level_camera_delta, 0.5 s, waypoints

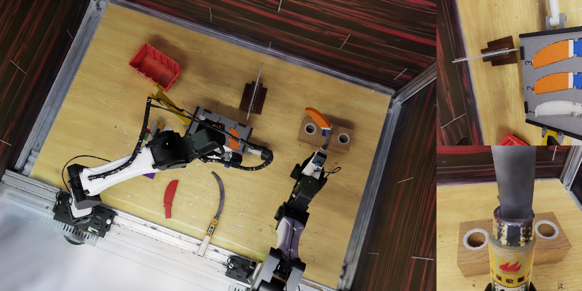R 309 1336 248, 43 38 82, 89 -3 -46, 23. L -3 1192 289, 43 79 44, -39 60 -70, 55. Camera 1469, 0 98 21, 100 0 0

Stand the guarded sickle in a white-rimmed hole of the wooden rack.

R508485500508505498477 L500500500500500500501
